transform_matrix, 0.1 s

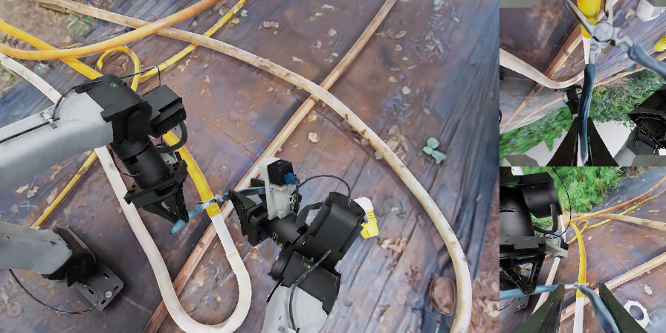R 318 8 190, 13 93 -33, 90 -26 -36, 48. L 208 64 178, -21 -72 -66, 80 -51 31, 13. Camera 200 -104 753, 26 22 -94, 65 -76 0
right matrix: 0.417 0.899 0.134 0.318 0.252 -0.257 0.933 0.008 0.873 -0.356 -0.333 0.190; gripper: 0.048
left matrix: 0.560 0.802 -0.208 0.208 0.467 -0.513 -0.721 0.064 -0.685 0.306 -0.661 0.178; gripper: 0.013

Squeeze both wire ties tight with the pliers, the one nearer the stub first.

right matrix: 0.402 0.904 0.144 0.291 0.256 -0.262 0.931 0.014 0.879 -0.337 -0.336 0.193
left matrix: 0.527 0.824 -0.209 0.213 0.492 -0.496 -0.715 0.059 -0.693 0.274 -0.667 0.179; gripper: 0.000
